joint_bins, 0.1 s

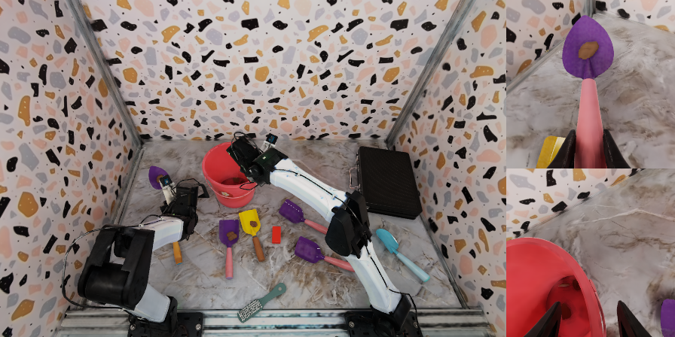R joints 48 136 132 -58 35 64, 451 36 183, 70 -10 -71, -37 -90 -23, 54. L joints -10 88 34 10 -37 -28, 371 339 97, 70 48 -53, 57 -82 0, 21. Camera -138 67 871, 65 -1 -76, -1 -100 0

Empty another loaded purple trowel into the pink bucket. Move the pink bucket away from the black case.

128 128 128 128 127 128 154 128 128 128 128 128 128 0
